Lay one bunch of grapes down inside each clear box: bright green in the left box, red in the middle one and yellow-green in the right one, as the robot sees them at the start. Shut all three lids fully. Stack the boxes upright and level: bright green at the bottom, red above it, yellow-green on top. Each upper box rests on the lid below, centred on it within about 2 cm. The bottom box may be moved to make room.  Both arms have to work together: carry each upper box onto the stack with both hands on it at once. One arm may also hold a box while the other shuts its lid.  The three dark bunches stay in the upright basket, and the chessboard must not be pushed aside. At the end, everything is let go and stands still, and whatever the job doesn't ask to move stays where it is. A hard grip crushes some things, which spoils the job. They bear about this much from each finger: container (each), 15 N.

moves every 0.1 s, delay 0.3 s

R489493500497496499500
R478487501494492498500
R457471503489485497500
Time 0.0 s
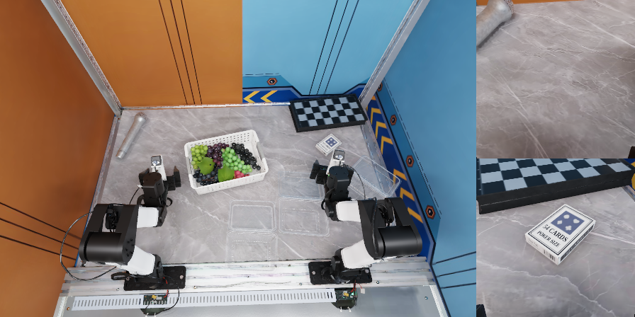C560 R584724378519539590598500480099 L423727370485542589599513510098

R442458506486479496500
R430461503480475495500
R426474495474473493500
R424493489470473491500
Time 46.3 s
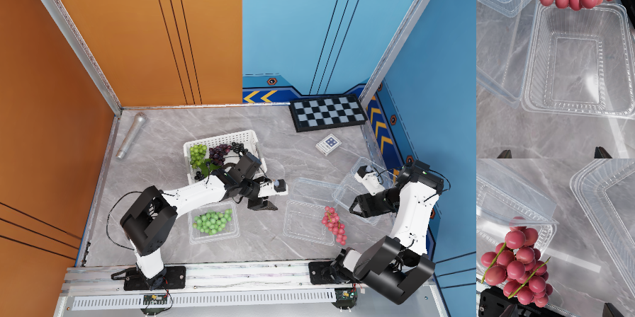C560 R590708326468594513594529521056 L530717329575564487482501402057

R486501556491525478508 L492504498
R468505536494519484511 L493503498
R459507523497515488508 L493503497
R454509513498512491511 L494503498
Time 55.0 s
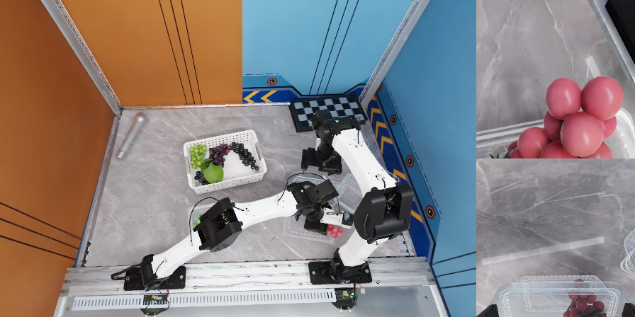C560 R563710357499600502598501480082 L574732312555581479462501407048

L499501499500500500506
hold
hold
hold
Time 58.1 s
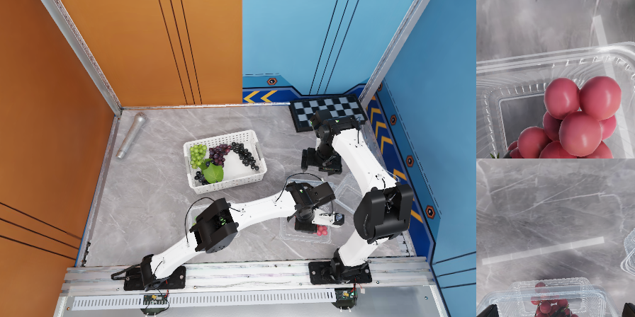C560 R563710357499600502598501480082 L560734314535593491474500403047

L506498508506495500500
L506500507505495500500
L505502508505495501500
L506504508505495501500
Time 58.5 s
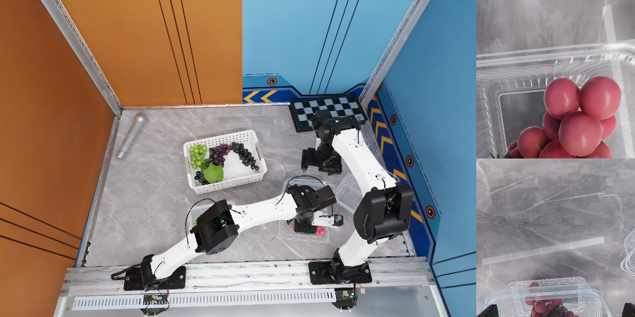C560 R563710357499600502598501480082 L558735315531595496479503402047

L507504507505496501500
L511504506504498499500
L512505505503499498500
L512505505503499497500
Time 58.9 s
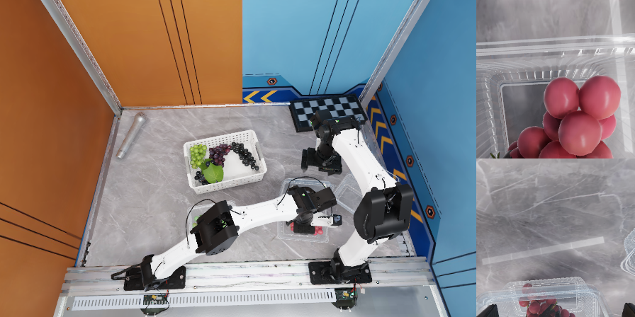C560 R563710357499600502598501480082 L556735316526596500482505402047

L513505505503499497500
L513505504502499497500
L513504504502500496500
L510502503501500497500
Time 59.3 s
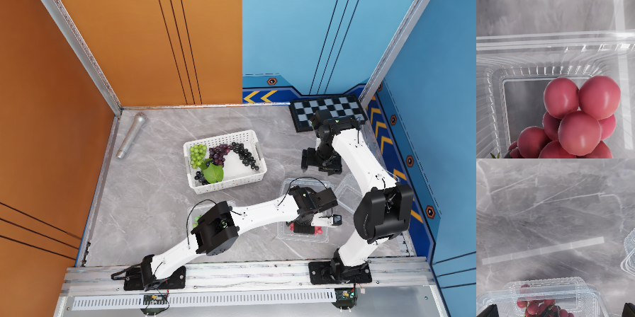C560 R563710357499600502598501480082 L556735316525597502483506402047

L507501502
L504500501
L502500500
hold
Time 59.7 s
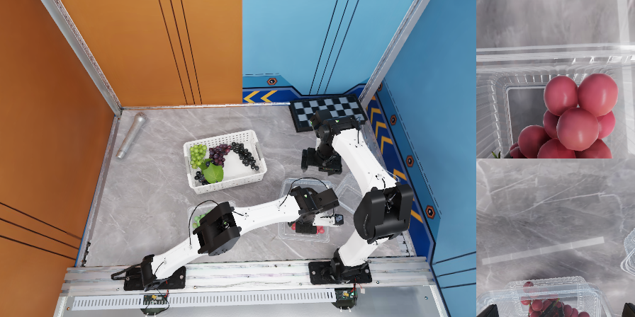C560 R563710357499600502598501480082 L558736317526596503484508402047

hold
hold
L500500500500500500528
L500500500500500500528
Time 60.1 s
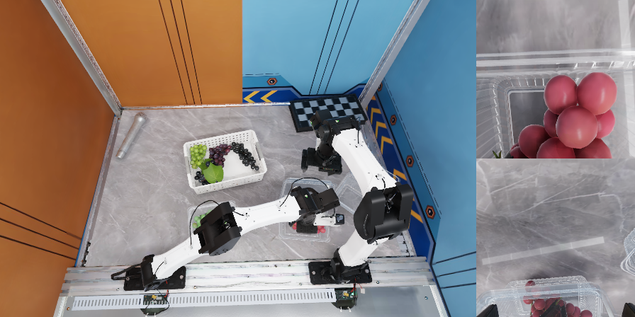C560 R563710357499600502598501480082 L559736317527596504484508402046

L499500499500500500516
hold
hold
L498500500
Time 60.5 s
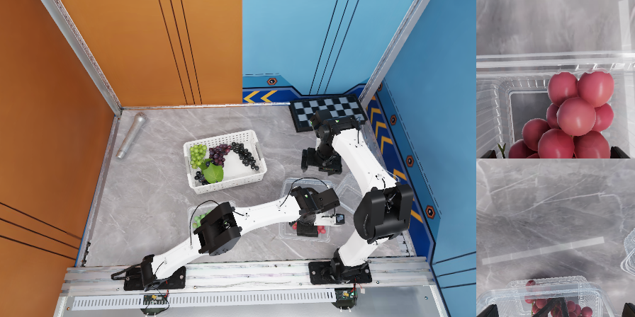C560 R563710357499600502598501480082 L559736317528596504484508402073

L498501500
L498501500
L498501500
L498500500
L497489500
L497479500
L497464500
L499452501
L489455501
L477466501499500502500
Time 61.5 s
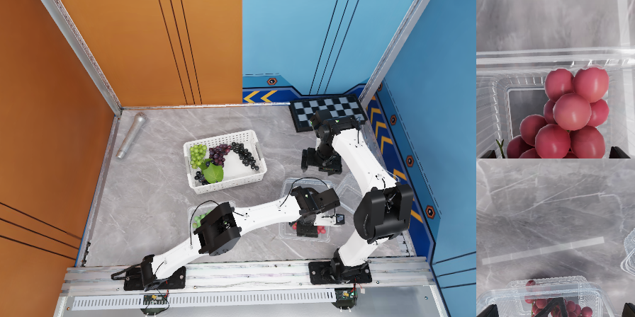C560 R563710357499600502598501480082 L559734317527596504484508402073

L456485502496500496500
L447483505494500486500
L449474513494499472495
L470463522497499459495
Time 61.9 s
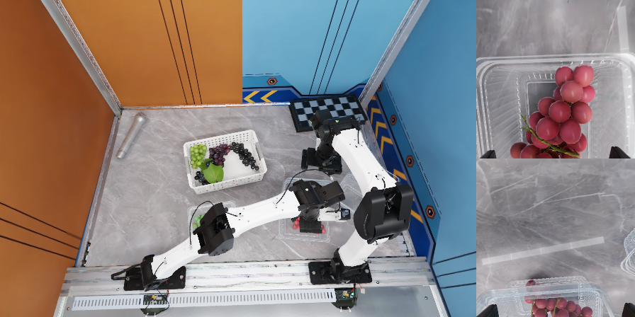C560 R563710357499600502598501480082 L557725316528596503484508402073

L479467521498501455492
L479475516497503456493
L485476513498504461494
L491474511500505465500
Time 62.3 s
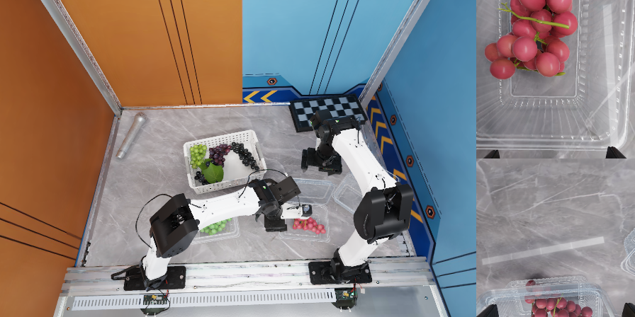C560 R563710357499600502598501480082 L531726318539592497491500400068

L505470507502506473500
L512470503504507480500
L514473501504506486500
L510478500504505490500
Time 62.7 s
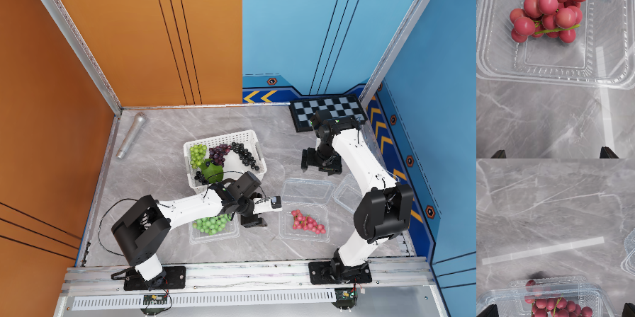C560 R563710357499600502598501480082 L520727321563578494495497400061

L507481500503504492500
L505483500503504493500
L504485500503503494500
L502491501502501496500
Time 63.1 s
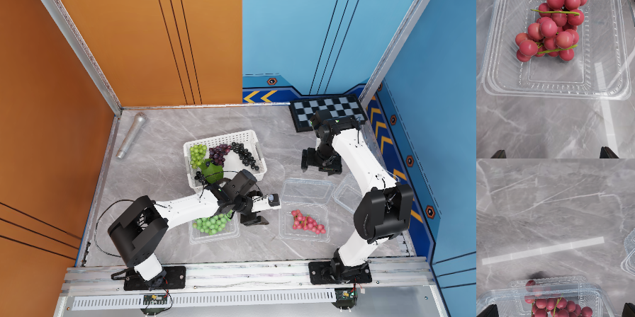C560 R563710357499600502598501480082 L522724322569572493492498400061

L501497501
hold
L498503500
L498503500
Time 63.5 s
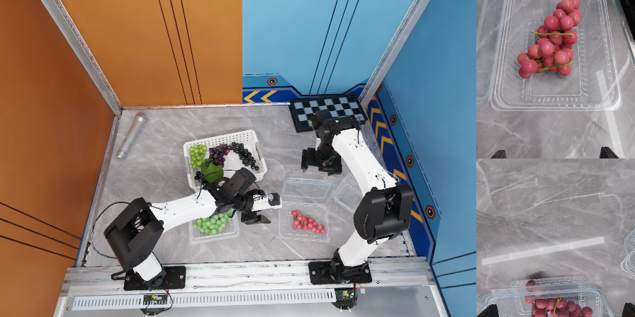C560 R563710357499600502598501480082 L523719322573568493489502401061

L499502500
hold
hold
hold
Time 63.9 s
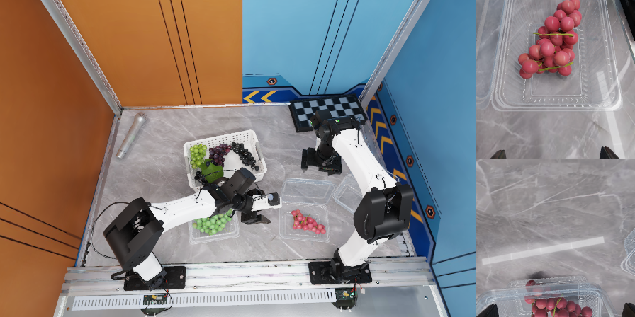C560 R563710357499600502598501480082 L523719322574567493489502401061

R492497490500498500500
R485494480500495500500
R477491467500493500500
R473487458501492500500
R480491451501495500500
R487499447
R494512447
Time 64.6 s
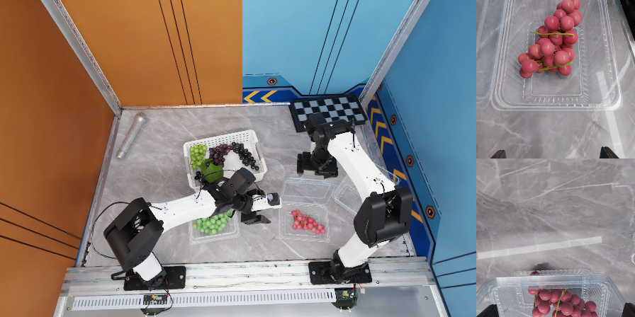C560 R558709352499600501599501487082 L523719322574567493489502401061

R496520451
R496527457501503501500
R496532464502503501500
R495534471503504502500
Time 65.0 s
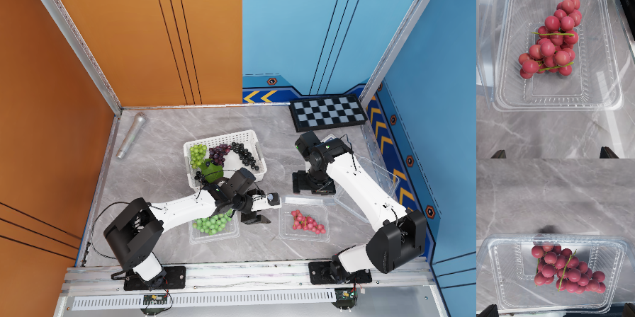C560 R553710335500600500600500493082 L523719322574567493489502401061

R493535477504504502500
R493533486504504503500
R494530493504504503500
R494526500504504503500
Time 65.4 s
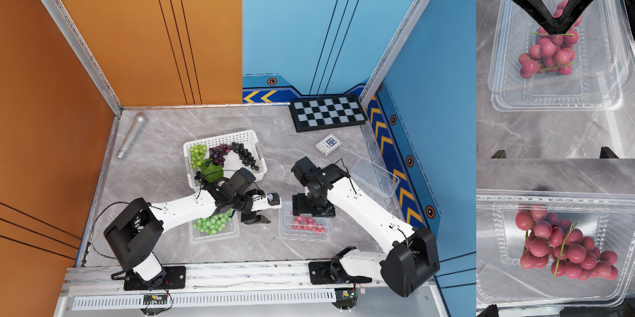C560 R554720321502600498600498494082 L523719322574567493489502401061

R494524501504503503500
R495521502503502502500
R495519502502502502500
R495506503
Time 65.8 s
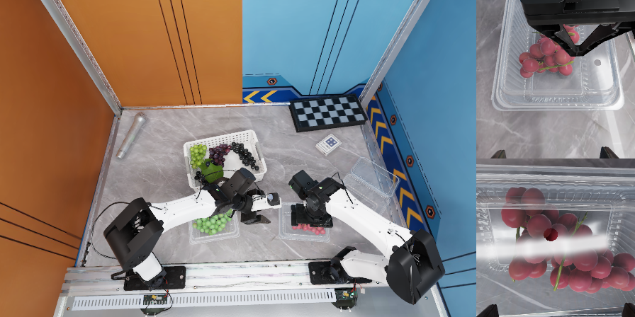C560 R554728317501600500600499492082 L523720322573568494490502401061

R495494503
R500480504501501507500
R507468504502501512500
R521468503503501526507
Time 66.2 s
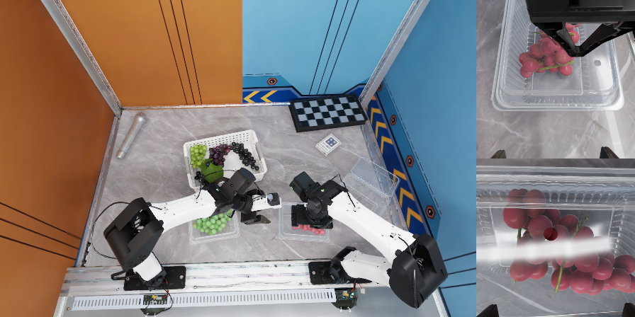C560 R554728317500600501600501492082 L523720322573568494490502401061

R531474500504499537507
R534484495504495544509
R526491491505488548505
R511491491508483544505
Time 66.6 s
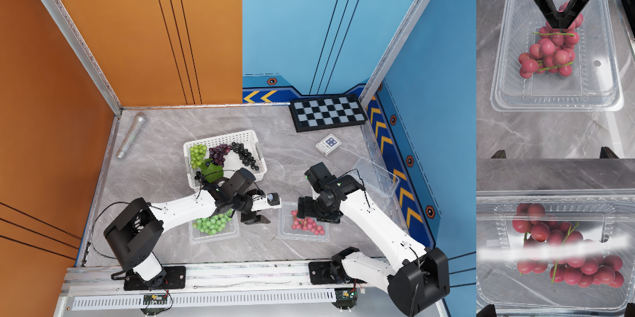C560 R559720321485599506597516484087 L523720322573568494490502401061

R501489494511483539500
R491486497513485526500
R489485499512490516500
R489486500509494509500
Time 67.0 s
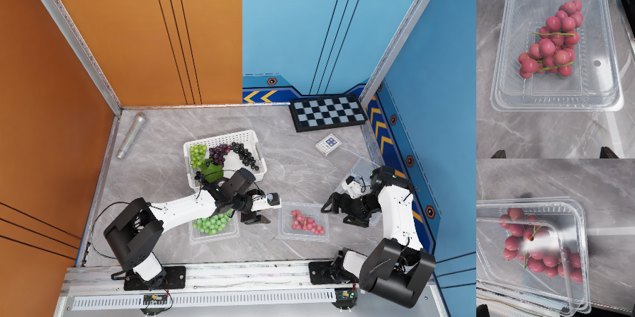C560 R573719321448585505583551477095 L523720322573568494490502401061

R491489500505497506500
R492491500503499505500
R493492500502500504500
R494493500501500504500
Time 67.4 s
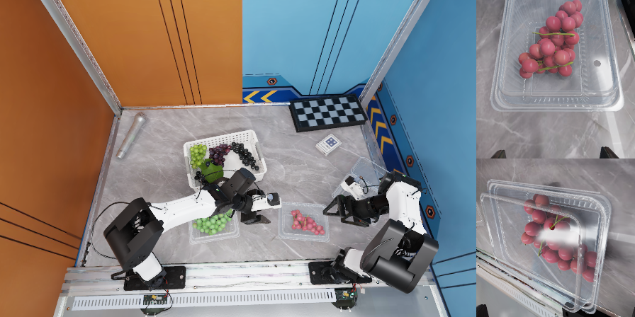C560 R572717320436577505576564491095 L523720322573568494490502401061

R496495500
R498497500
hold
hold
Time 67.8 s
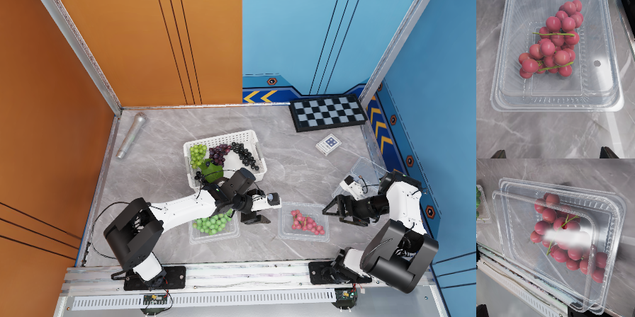C560 R570715320433574506574567492095 L523720322573568494490502401061

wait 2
R499509502 L503511499
R497517504 L507521499
R494530506 L510535498
R492539507499502500500 L511546497
R494538508 L508543496
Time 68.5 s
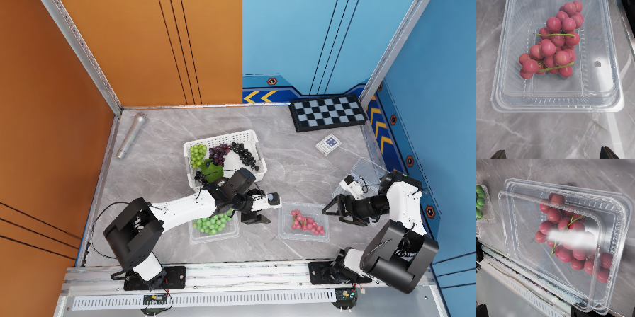C560 R570715320432573506573568493095 L523720322574567494490502401061

R497534509501503499500 L506535498
R499530509502502499500 L505528500
R499522507 L504519500
R499515505 L503514499
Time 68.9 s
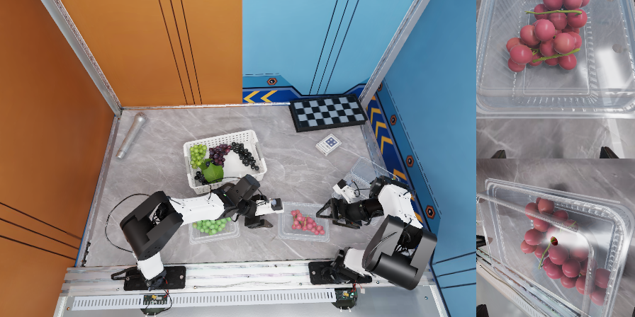C560 R567724321432573505573568492095 L526732321572569493490500401061

R498510504 L502508498
R497508502 L501507498
R491507501 L505507496
R487505501 L509507496
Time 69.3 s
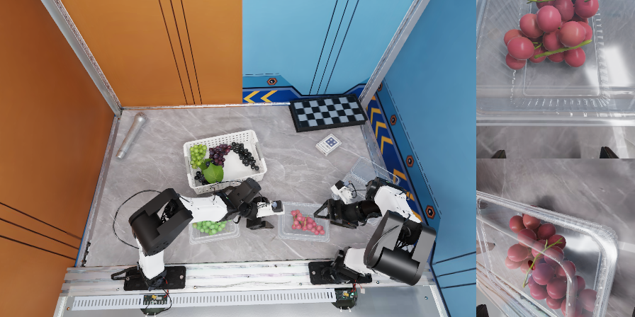C560 R567728322433574507573568493095 L528737322573568494490502400061

R484504501 L513505496
R485502502 L516501498
R488501501499503501500 L514498500501500498500
R491502500498503502500 L510498500501501498500
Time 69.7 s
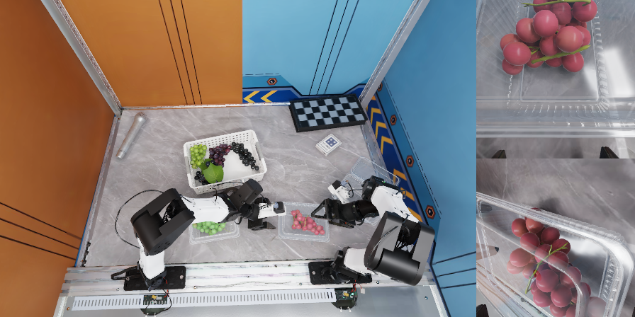C560 R564729323432574506573568494095 L529737321573568494490502401061

R492501498497503503500 L510497500502501496500
R493502497497502503500 L510496500502501496500
R492501496497502504500 L512493500502502495500
R491500495497501505500 L514491500503502493500
